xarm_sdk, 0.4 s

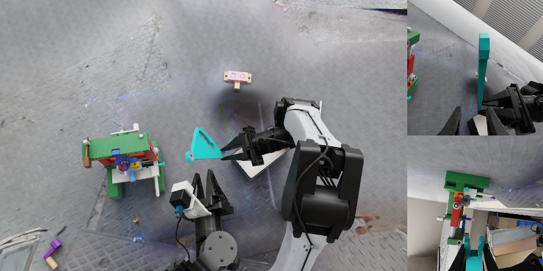R 359 -181 167, 13 86 -49, -99 7 -15, 19. L 300 -105 246, 96 -21 -16, -11 -87 49, 32. Camera 165 -64 875, 34 -10 -93, -29 -96 0
right.set_servo_cartesian([358.9, -180.5, 167.3, -162.6, 59.0, -78.7])
right.set_gripper_position(175)
left.set_servo_cartesian([299.9, -105.2, 245.8, 108.4, -59.1, 61.8])
left.set_gripper_position(285)

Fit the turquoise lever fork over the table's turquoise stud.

right.set_servo_cartesian([358.7, -180.5, 167.3, -162.6, 59.0, -78.8])
right.set_gripper_position(0)
left.set_servo_cartesian([301.7, -109.5, 257.2, 99.7, -59.4, 70.3])
left.set_gripper_position(294)
